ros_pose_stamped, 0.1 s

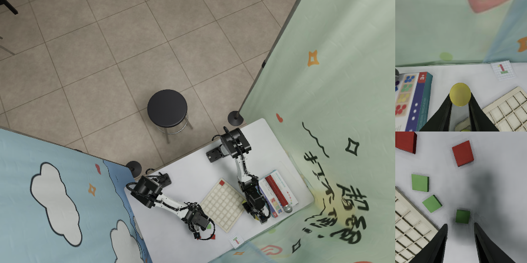R 258 -94 28, 21 -2 -98, -24 -97 -3, 46. L 402 211 84, 78 -5 -62, -5 -100 1, 28. Camera 133 -10 1358, -22 11 -97, 46 89 0
right_pose: {position: {x: 0.2585, y: -0.0941, z: 0.0276}, orientation: {x: -0.986, y: 0.125, z: -0.107, w: 0.003}}
right_gripper: {position: 0.0455}
left_pose: {position: {x: 0.4017, y: 0.2107, z: 0.0841}, orientation: {x: 0.899, y: -0.022, z: 0.436, w: 0.015}}
left_gripper: {position: 0.0278}

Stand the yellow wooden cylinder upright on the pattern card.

right_pose: {position: {x: 0.2584, y: -0.0941, z: 0.0275}, orientation: {x: -0.986, y: 0.124, z: -0.107, w: 0.003}}
right_gripper: {position: 0.0463}
left_pose: {position: {x: 0.4169, y: 0.1757, z: 0.0838}, orientation: {x: 0.904, y: -0.055, z: 0.423, w: 0.026}}
left_gripper: {position: 0.0170}
